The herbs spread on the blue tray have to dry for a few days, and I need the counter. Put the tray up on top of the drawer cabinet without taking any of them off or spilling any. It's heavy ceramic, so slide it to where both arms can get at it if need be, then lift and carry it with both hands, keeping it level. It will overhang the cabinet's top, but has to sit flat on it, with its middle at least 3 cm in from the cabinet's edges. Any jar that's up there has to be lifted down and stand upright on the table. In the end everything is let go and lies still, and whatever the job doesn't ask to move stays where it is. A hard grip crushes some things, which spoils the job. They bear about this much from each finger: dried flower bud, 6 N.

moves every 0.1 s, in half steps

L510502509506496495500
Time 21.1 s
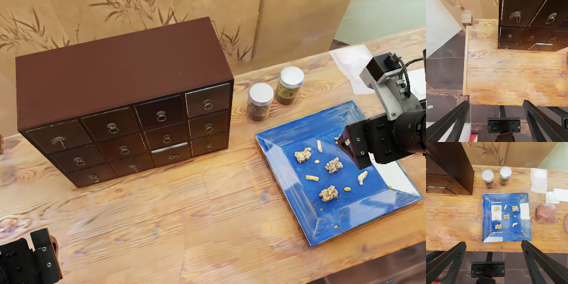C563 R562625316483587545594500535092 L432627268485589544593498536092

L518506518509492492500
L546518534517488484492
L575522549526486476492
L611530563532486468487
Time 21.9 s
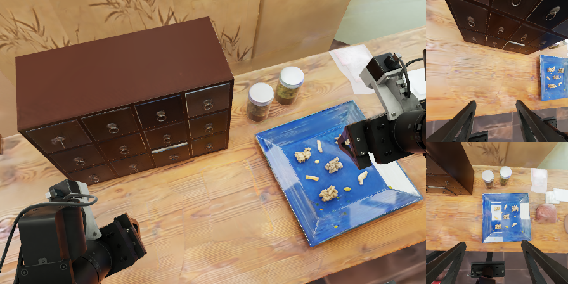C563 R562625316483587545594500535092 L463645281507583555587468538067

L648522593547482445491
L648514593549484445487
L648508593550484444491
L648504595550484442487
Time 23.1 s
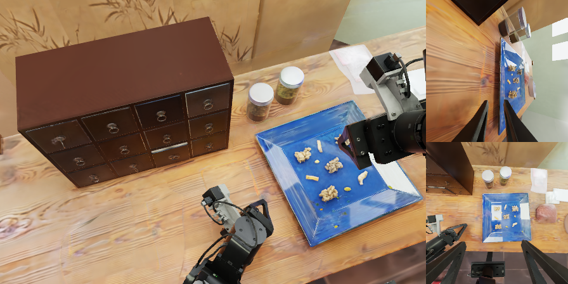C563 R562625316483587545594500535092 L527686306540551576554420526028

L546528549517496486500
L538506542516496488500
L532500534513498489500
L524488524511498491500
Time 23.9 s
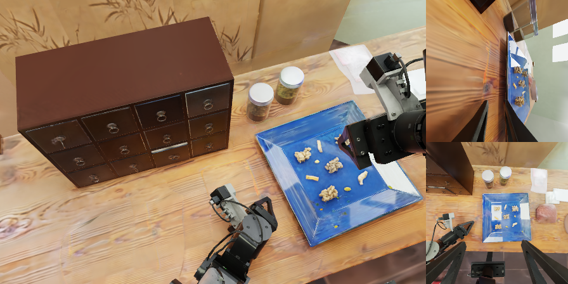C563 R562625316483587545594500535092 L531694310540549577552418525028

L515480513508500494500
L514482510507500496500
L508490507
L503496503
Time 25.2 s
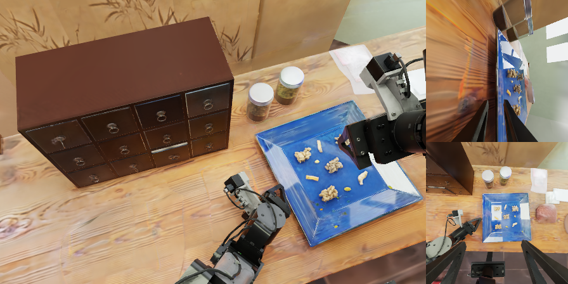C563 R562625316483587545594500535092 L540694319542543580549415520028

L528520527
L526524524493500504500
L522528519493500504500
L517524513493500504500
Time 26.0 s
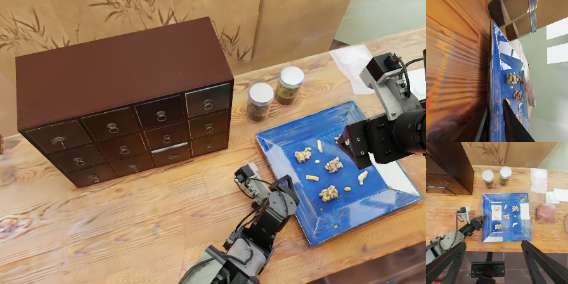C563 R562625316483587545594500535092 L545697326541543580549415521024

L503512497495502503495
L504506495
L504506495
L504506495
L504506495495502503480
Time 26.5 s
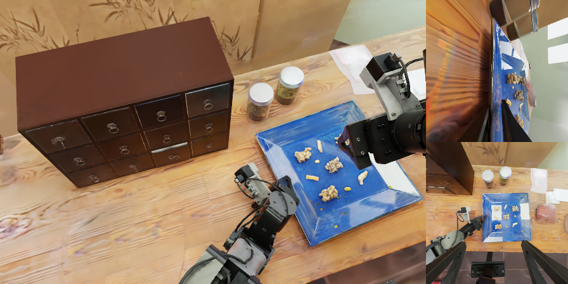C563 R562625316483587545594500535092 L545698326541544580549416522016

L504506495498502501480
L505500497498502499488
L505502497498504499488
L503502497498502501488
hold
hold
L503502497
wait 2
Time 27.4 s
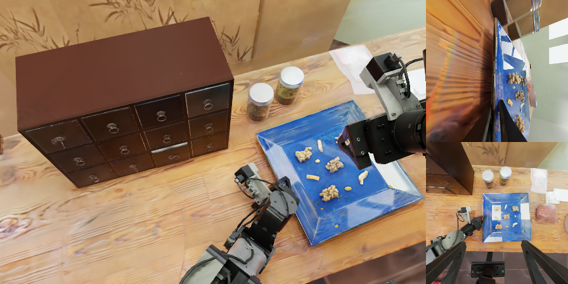C563 R562625316483587545594500535092 L545698326541545580549416522013

L501502496
L501502496
L501502496
L501502496
L499502496
L499504496
L499504496
L499504498
L499504496
L499504496
L499502498
hold
R497506503502496509500 L478514481496494505490
R494512507501490517500 L459528463493484508490
R500528506501486532489 L430538434492476512490
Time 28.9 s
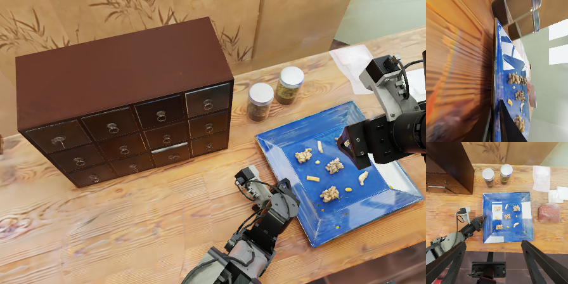C563 R563628317480588543594504535090 L544698323539545580549416523013

R507534506504484543489 L405546412491470518490
R520552504505484556482 L389542410491470518490
R526560503506482564488 L383538416491472518490
R534570504507484571481 L376536425493476517490
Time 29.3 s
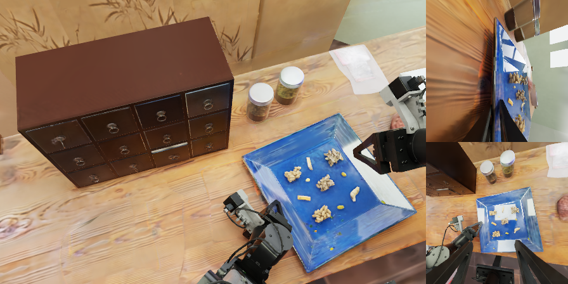C563 R572641317461584538591529530067 L536698309534546582548417527013

R538576507506484573487 L371534429493480517490
R538586511504486574481 L368532437494486515490
R541590510504490574487 L369530441494492515490
R537582509505494570478 L366528451494496513490
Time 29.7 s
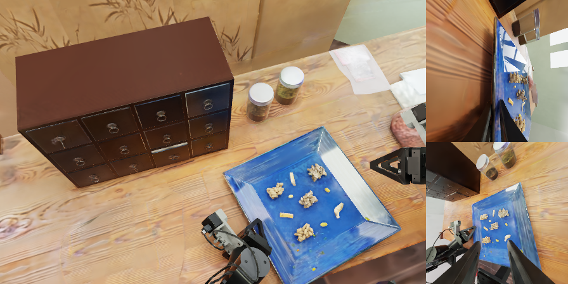C563 R584660318435569534576559526042 L524698298534547582549417527013

R535576508504496566484 L365528457494500513490
R521574508502500557489 L373528463494500513490
R511574505500502552500 L383528466492498512490
R491564504501504540500 L398530471492494512490
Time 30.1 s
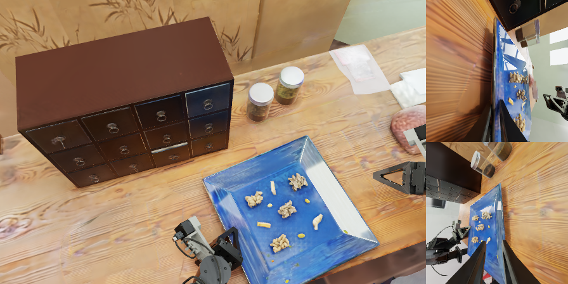C563 R590678319421553531560577523027 L510698294537547580550417525013

R477562506502506530500 L408532473490488512490
R466548503505506520500 L449510487497494503490
R463538504503506518500 L484488497504502495490
R464524502499504516500 L488490499504500495490
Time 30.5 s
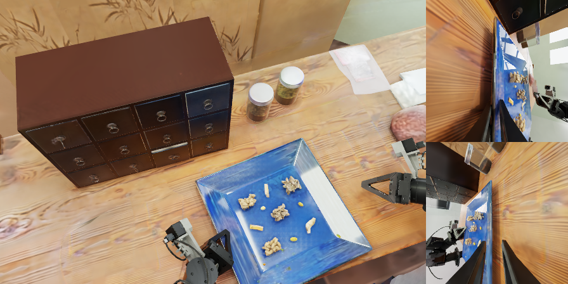C563 R588687318419549532556579523027 L507698293538547580550417525013

R465514500497504518500 L486492498
R471500500495504517500 L486492498
R477492500495506517500 L486492498
R482488499495506517500 L486492498
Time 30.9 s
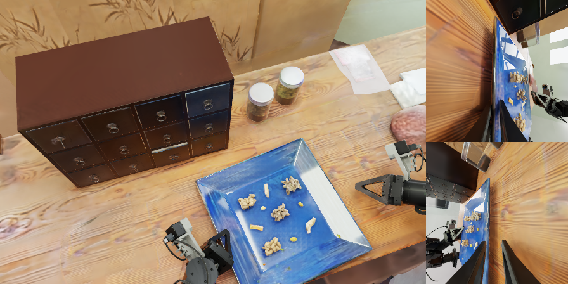C563 R586691318419549532557579524027 L507698293539547580550417524013

R482486497494506519500 L486492498
R482484497494504519500 L486492498
R482484497494504519500 L488494499
R483484495493504517500 L491494502
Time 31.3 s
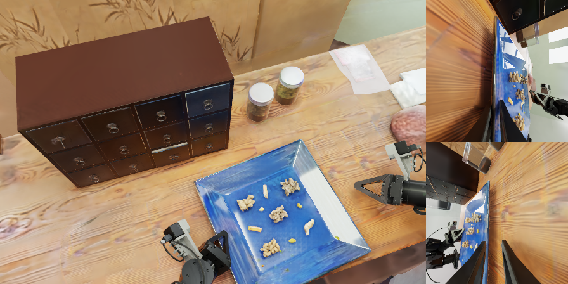C563 R585690319418546533554581523027 L506698292540546579549416524013

R485484494494502513500 L494496505
R487488494495502511500 L494496505
R492494493496500507500 L494496505
R495498494 L494496505
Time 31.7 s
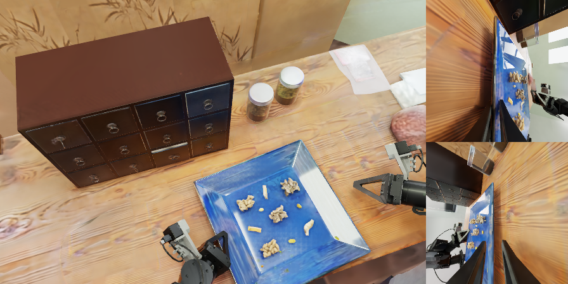C563 R584689319416542533551584521027 L506698292540546579549416524013

R499500498 L496496505
L496496505
L496496505
L496496505
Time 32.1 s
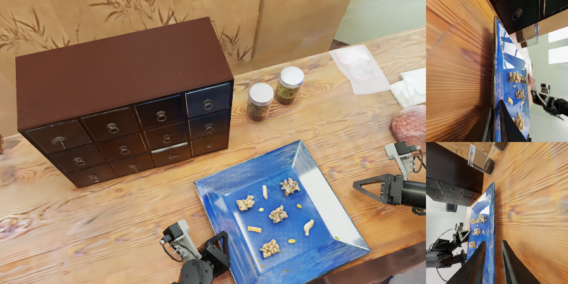C563 R583688318415542533549585520027 L506698292540546579549416524013

L498496506
L498496506
L498496506
L498496506
L499496504
L499496504
L499496504
L499496504
L499496504
L499496504
R493514502503502497500 L499496504
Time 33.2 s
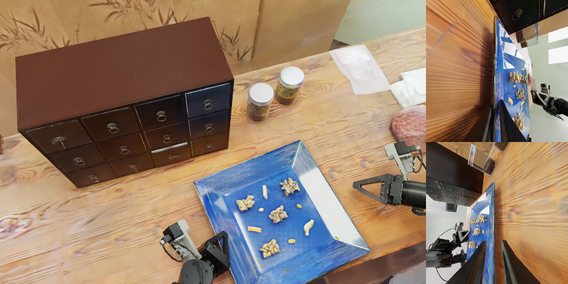C563 R583689318415542533549584520027 L506698292540546579549416524013

R484526504506502495500 L499496504
R469538499504504495500 L499496504
R461538497503506497500 L499496504
R460530503505508497500 L499496504
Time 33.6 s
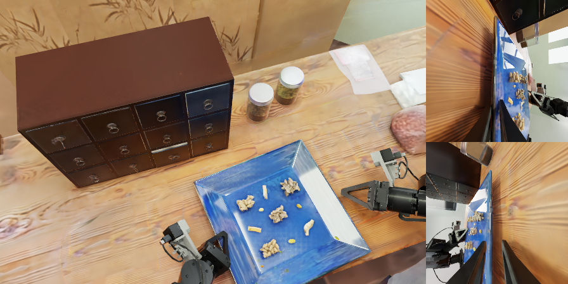C563 R577695315415543530549585518027 L506698292540546579549416524013

R465516513507508496500 L499496504
R467504522512508495500 L499496504
R468496524514508496500 L499496504
R474496519512506495500 L499496504
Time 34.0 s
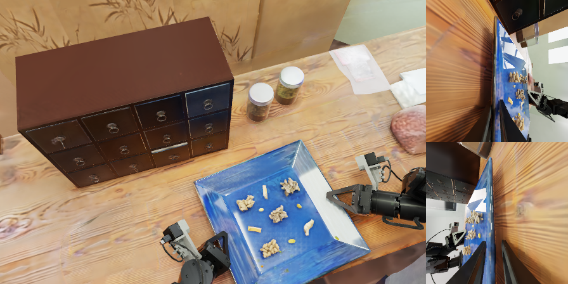C563 R569697315415543530549586518027 L506698292540546579549416524013

R479498515509506496500 L499496504
R488500513510504495500 L499498504
R493502508510502495500 L499496504
R500502508508502494492 L499496504
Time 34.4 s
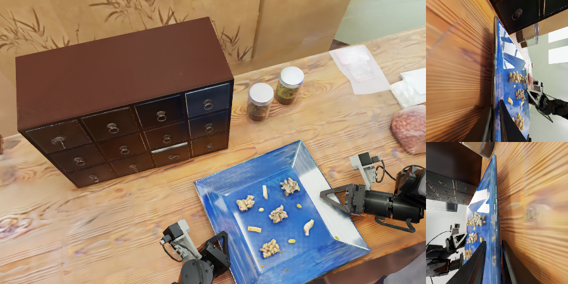C563 R566697315414541531548586518025 L506698292540546579549416524013

R502502507509502492492 L499498504
R504500507506502493500 L499498504
R505500506509502492500 L499498504
R505500506509500492500 L499498504
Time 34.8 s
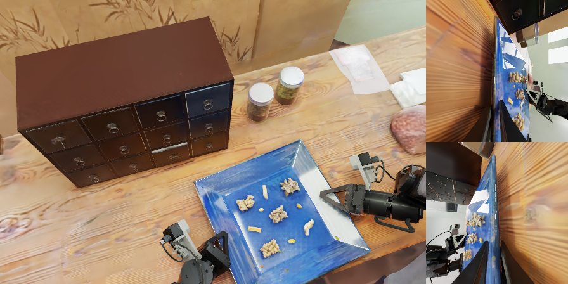C563 R566698315414541531548586518019 L506698292540546579549416524013

R505500506509500492500 L499498504
R505500506506500493481 L499498504
R505500506506500493481 L499498504
R503500505506500495487 L499496504
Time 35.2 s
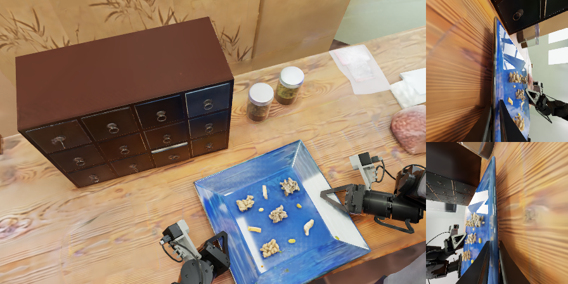C563 R566698315415542532549586518014 L506698291540546579548416525013

R503500505506500495487 L499496504
R503500505506500495487 L501496504
R503500505506498495490 L501496504
R503500505506498495490 L501496502
R503500505506498495490 L501496502
R503500505506498495490 L501496502
R503500505506498495490 L501496502
R503500503506498495490 L501496502
R503500503506498495490 L501496502
R503500503506498495490 L501496502
R503500503506498495490 L501496502
R503500503506500495490 L501496502
R503500503506500495490 L501496502
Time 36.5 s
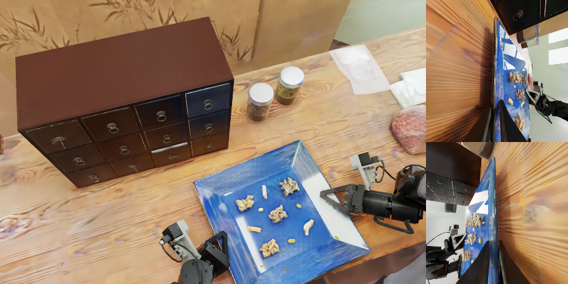C563 R566698315415542532549586518014 L506698292540546579549416525013

R500486506510500503490 L506468514516500496490
R497472510514502510490 L511440526529500492490
R495446511516504517490 L516408532534500489490
R494420513517506521490 L519376535541500487490
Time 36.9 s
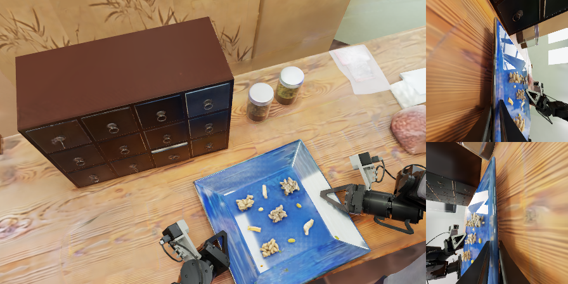C563 R566697315415542533549585518014 L506698292539546580549416524013

R490396512516506523490 L516350532541502489490
R485380508514506525490 L513330529539502488490
R478374504509506526490 L505328518534504489490
R473376500505504524490 L503336511528506489490
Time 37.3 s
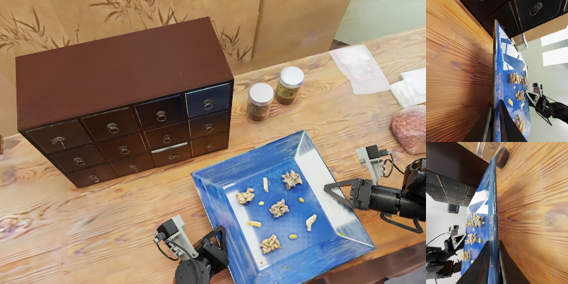C563 R564685315415539535548585521014 L504685292538541583549415520012

R464364496503502524490 L495328503524508490490
R461352491502502523490 L490318497521512492490
R456336487504502522490 L485300494523512492490
R452328486505500520490 L482288489526514491490
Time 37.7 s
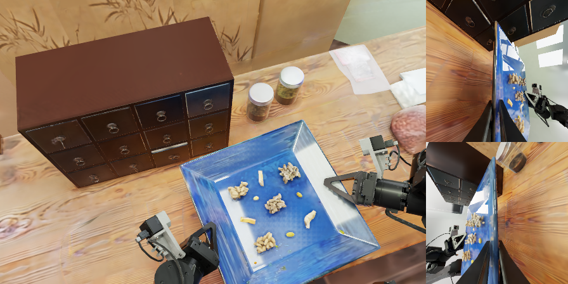C563 R559668313414538536547586521014 L498667290537541584549415519012

R451326484505498518490 L482284484527514491490
R451328482506496516490 L481284478527514493490
R452330480506494514490 L482286474527516493490
R450332477506494514490 L482286470529516494490
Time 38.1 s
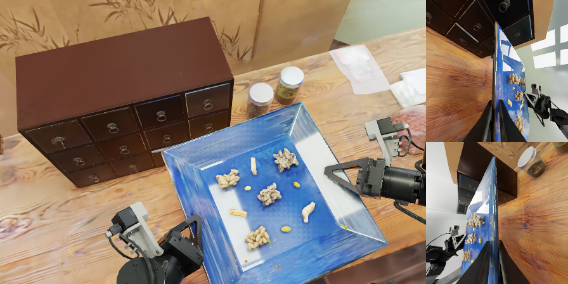C563 R552647310414537536546586521014 L492646288537540584549415519012

R449332475509494511490 L483288466528518496490
R450332473512494508490 L484290462530520496490
R450332477515494504490 L483292464534520499490
R450332486520494504490 L484296468535522500490
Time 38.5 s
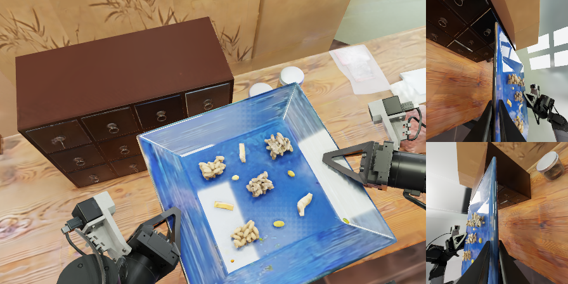C563 R546629308414536535545587521014 L485627285536540584548415520012

R449342504527494501490 L482312484536524504490
R448354520531496501490 L480328503538526507490
R444372544535498500490 L476352526538526511490
R439380566541496502490 L471364544542524514490
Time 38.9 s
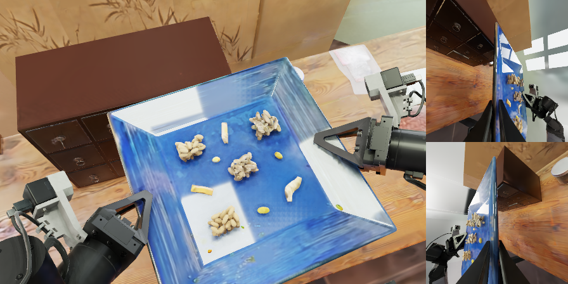C563 R537612309414537535545587520014 L476610287538539584547414519011

R430394590544494505490 L462382568541522516490
R424400605546494505490 L455394585543522517490
R419408614548494506490 L449404596543520519490
R416408617550494506490 L446408599543520519490
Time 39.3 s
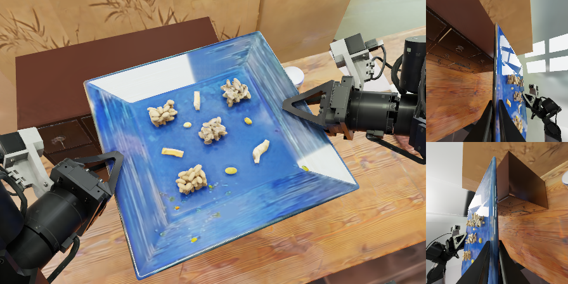C563 R526611323414539534546587517014 L465609301538541583546414522011

R416402617554492509490 L446406601544520519490
R416398617555492510490 L446404601544520519490
R417394615555492510490 L446404599544518519490
R415394613555492512490 L445406597544518521490
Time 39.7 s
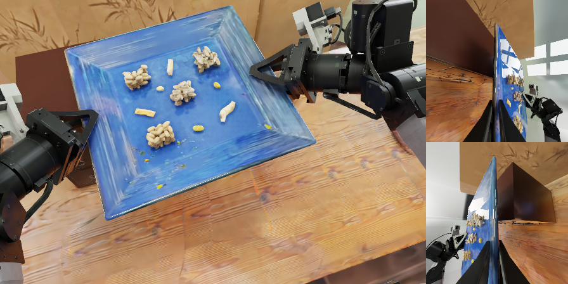C563 R515611339415539534547587517014 L454609317539541583545414522011

R421396602553490511490 L450408587542518520490
R425398593553490511490 L454410578540518520490
R436400577551490511490 L465412563538516519490
R442404564549488512490 L471416550536516519490
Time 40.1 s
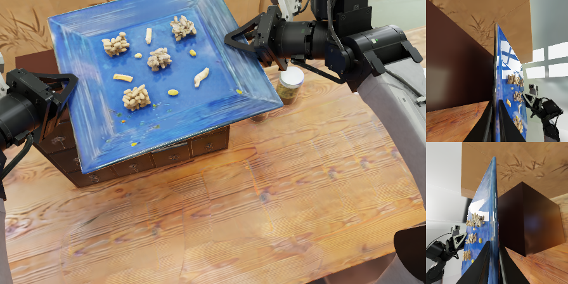C563 R504609356414537536546587520014 L443608334539538584546413518011

R450408550547488511490 L479418536534516518490
R455410541545488509490 L486422527532516518490
R461416533545488509490 L490428520532516518490
R464420529545488509490 L493432519532516520490
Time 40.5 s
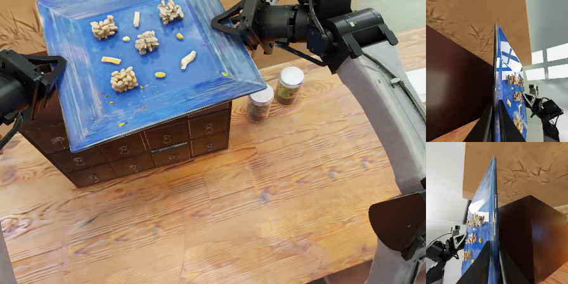C563 R498608364414535537545587522014 L437607341538536585547413516011

R471432523545490509490 L498444514532516520490
R474440519547490509490 L501452511534516520490
R477446514545488509490 L503458503532516520490
R478452512545488509490 L506464502532516520490
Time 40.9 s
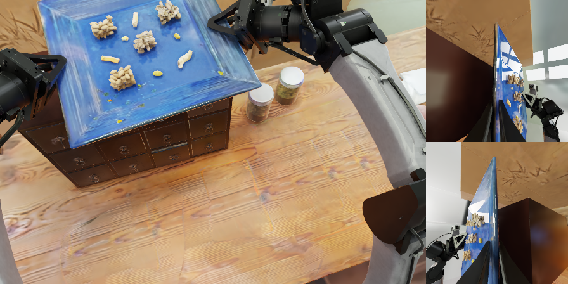C563 R497612366414536537545586521014 L436611344538537585547413517011

R480464511540490507490 L504474499527514516490
R480472513534490506490 L505480497521512514490
R482480511527490501490 L504484495515512513490
R483486514523492500490 L501488496511510512490
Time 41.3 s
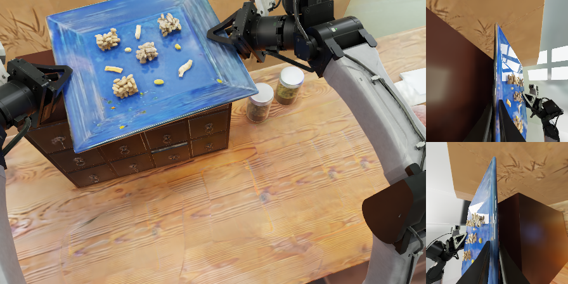C563 R497618366415539535547586517014 L435618344539540583545413521011

R485504515518492497490 L499504498506508508490
R487524517510494493490 L497522497498508506490
R489530518509494492490 L495526496496506505490
R491526518509494490490 L495522496496506505490
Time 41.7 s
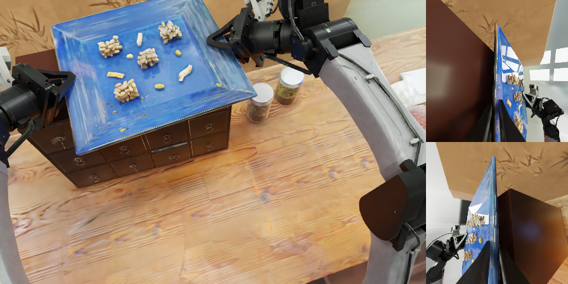C563 R497623366416542533549586514014 L435622345540543581544413524011

R491514516510494493514 L495508496498506506516
R489508516510494493514 L495502494498506506516
R492506514510494495512 L500502494499506504514
R495508517 L520516487493514494500
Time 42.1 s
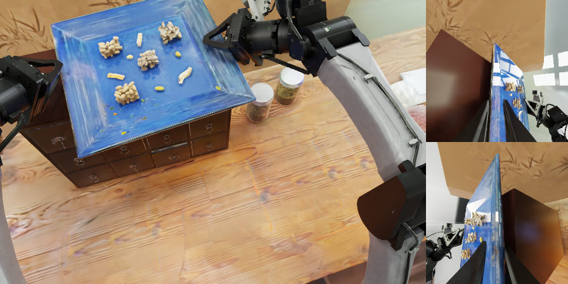C563 R496622366417544533552584519027 L430618346530542585550417524026

R496510520 L534536485487520486500
R494508519 L539536482488522484500
R494508519 L540536483488522484500
R495508517 L540538483488522484500
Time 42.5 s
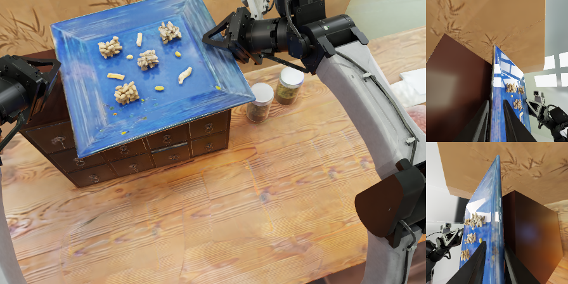C563 R495623367417544533552583520027 L429618347528543586551418524026

R498508514 L540536483486522483500
R500508508 L540536483487522482500
R498508506 L538534484487520482500
R498504501 L531524486490516485500
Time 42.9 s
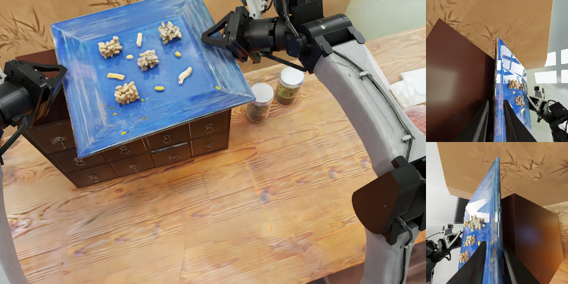C563 R495623368417544534552583520027 L431621346533545583550417525026

L526512491495512488500
R501504498 L519504493498508491500
R501504498 L511500497500506494500
R501504498 L506494500
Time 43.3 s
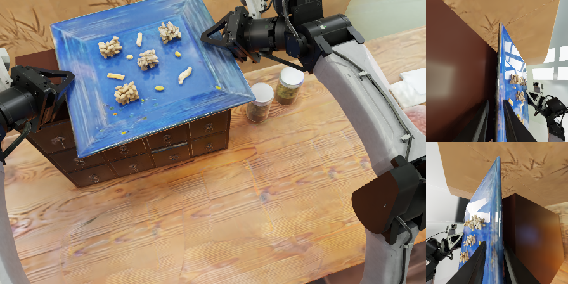C563 R495623368416543533551583521027 L434623344540545580547415525026

R501504498 L502492501
R500504500 L498492501
R500504500 L497492503
R500504500 L497492503
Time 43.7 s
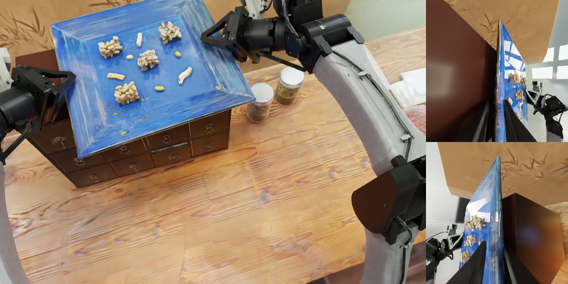C563 R495623368416543533551584520027 L435623344541545579546415524026

L497492503
L498492501
L498494501
L498496501
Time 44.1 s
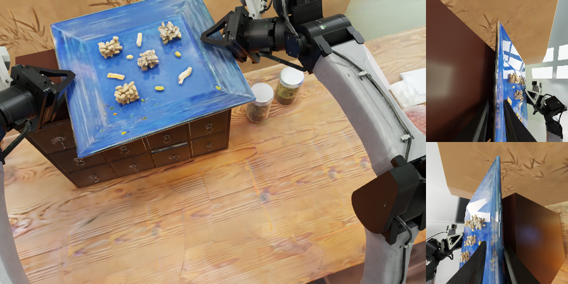C563 R495623368416543533551584520027 L434623344541545580547415524026

L498496501
hold
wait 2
R518498495499498498500 L490498485
R534494491 L480494467498502499500
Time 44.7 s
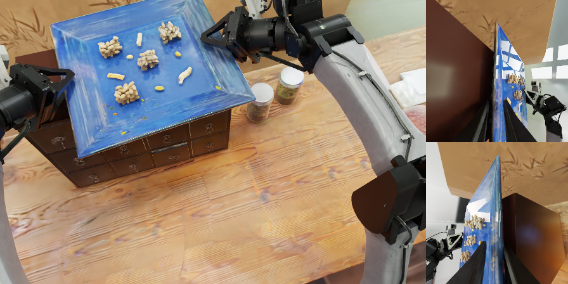C563 R495623368416543532551584520027 L434622344540544580547415524026

R558484486 L469484447
R578476481501498498500 L465474427499504502500
R593472460 L474466409503506503500
R597468438 L487456392507506504500
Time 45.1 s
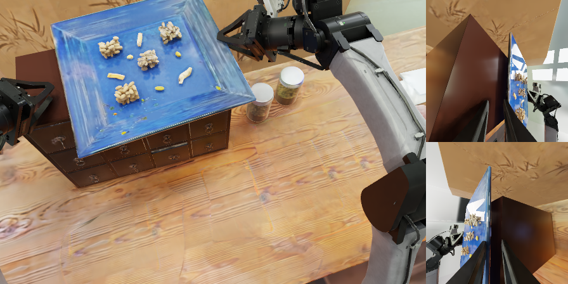C563 R504623368415542532550585520027 L425623336539546580545415527026

R590466428 L503454388507506504500
R583468430 L511452397507506504500
R558468442505498497500 L514458423507508504500
R540470447504498499500 L513474439505506504500
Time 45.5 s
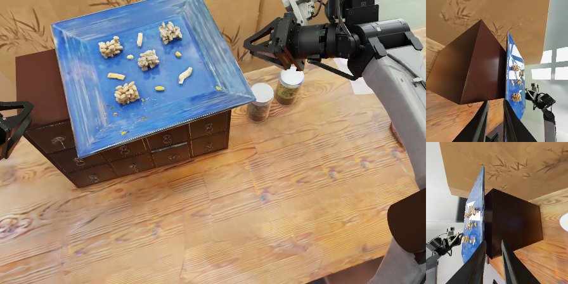C563 R515622363417544533551584517027 L423618324538545581546415526026

R525468457 L517486457502506501500
R517472463 L520488468
R513470470506498500500 L522480475504506501500
R513470470506498500500 L521478477504506501500
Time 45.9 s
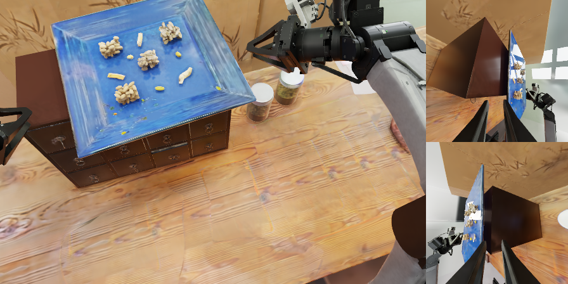C563 R516622361416545532551584517027 L422619322538546580545415527026

R513468470506498500500 L521478477506506502500
R513468470506498500500 L521478477506506502500
R510470474506498500500 L518480480504504501500
R507480483 L510484486
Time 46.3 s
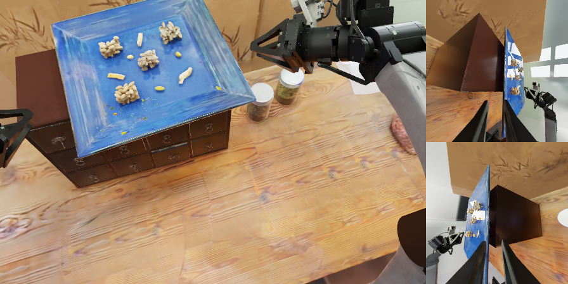C563 R518617358416543533551584520027 L425617320540544580547415524026

R502496492 L504494493
R502510501 L499504498
R501512504 L498506501
R499508504 L498506501
